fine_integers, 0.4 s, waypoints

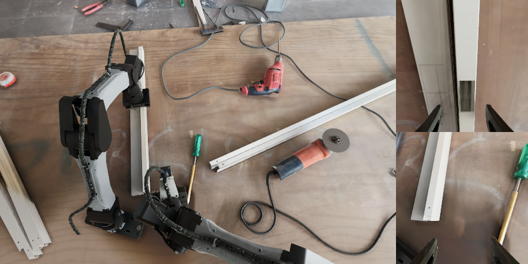R 133 156 107, 51 39 -77, 47 -87 -13, 62. L 437 383 47, 10 4 -99, 38 -92 0, 54. Camera 47 28 814, 40 11 -91, 26 -96 0
13324,15570,10678,-26432,-6088,-8972,6222,43748,38295,4722,-30548,-6063,-1598,5351

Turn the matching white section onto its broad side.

13325,15567,10657,-26442,-6094,-8973,6162,44090,38118,3741,-30513,-6250,-1365,0
